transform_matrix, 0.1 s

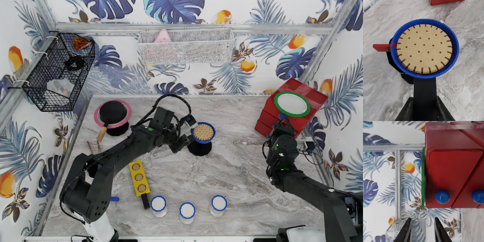R 393 -342 229, 90 -43 1, 1 0 -100, 30. L 371 30 139, 34 -63 -70, -87 -48 1, 30. Camera -116 58 874, 62 -1 -78, -1 -100 1
right matrix: -0.426 0.011 0.904 0.393 -0.905 -0.001 -0.426 -0.342 -0.004 -1.000 0.010 0.229; gripper: 0.030
left matrix: 0.344 -0.875 0.342 0.371 -0.608 -0.485 -0.629 0.030 0.716 0.009 -0.698 0.139; gripper: 0.030

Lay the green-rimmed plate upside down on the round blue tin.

right matrix: -0.443 0.015 0.896 0.390 -0.896 -0.001 -0.443 -0.348 -0.006 -1.000 0.014 0.229; gripper: 0.031
left matrix: 0.344 -0.875 0.341 0.370 -0.608 -0.484 -0.629 0.030 0.716 0.009 -0.698 0.138; gripper: 0.052
